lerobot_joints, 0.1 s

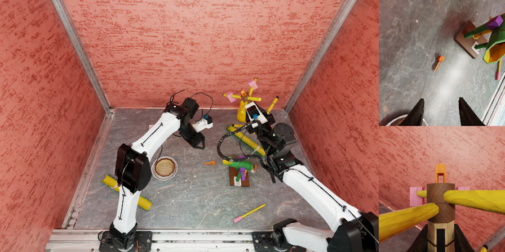R joints 19 69 49 27 5 -33, 400 -182 371, 96 24 13, 13 -82 55, 28. L joints -31 120 116 -71 25 18, 356 9 172, -3 -48 -88, -79 -53 31, 44. Camera -116 61 883, 63 -1 -77, 0 -100 1
{"right_j1.pos": 18.9, "right_j2.pos": 68.7, "right_j3.pos": 49.4, "right_j4.pos": 26.7, "right_j5.pos": 5.2, "right_j6.pos": -33.4, "right_grip.pos": 29, "left_j1.pos": -31.0, "left_j2.pos": 120.1, "left_j3.pos": 116.3, "left_j4.pos": -71.5, "left_j5.pos": 25.2, "left_j6.pos": 17.9, "left_grip.pos": 47}

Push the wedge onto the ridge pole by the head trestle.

{"right_j1.pos": 18.7, "right_j2.pos": 68.1, "right_j3.pos": 48.9, "right_j4.pos": 27.9, "right_j5.pos": 4.7, "right_j6.pos": -32.7, "right_grip.pos": 0, "left_j1.pos": -35.3, "left_j2.pos": 125.7, "left_j3.pos": 117.0, "left_j4.pos": -67.7, "left_j5.pos": 18.9, "left_j6.pos": 28.0, "left_grip.pos": 45}
